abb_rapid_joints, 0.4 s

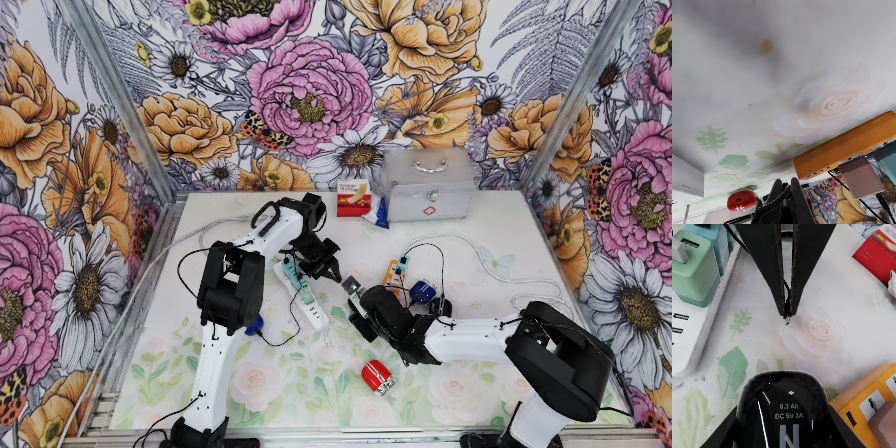R joints 51 97 43 12 19 -4, 307 -18 62, 70 33 -63, 61 -74 28, 57. L joints -22 135 113 -67 34 -57, 388 44 57, -20 -52 -83, 59 -74 32, 7. Camera -130 51 881, 65 -1 -76, -2 -100 0
T_ROB_R: MoveAbsJ [51.2,97.0,42.9,11.9,19.0,-4.1], vmax, fine, tool0;
T_ROB_R: g_MoveTo 56.7;
T_ROB_L: MoveAbsJ [-22.3,134.9,112.7,-66.5,34.1,-56.5], vmax, fine, tool0;
T_ROB_L: g_MoveTo 7.2;

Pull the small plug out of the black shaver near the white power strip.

T_ROB_R: MoveAbsJ [51.3,96.0,42.0,9.7,19.6,-3.2], vmax, fine, tool0;
T_ROB_R: g_MoveTo 16.1;
T_ROB_L: MoveAbsJ [-21.2,135.5,115.8,-69.3,33.5,-54.8], vmax, fine, tool0;
T_ROB_L: g_MoveTo 0.0;
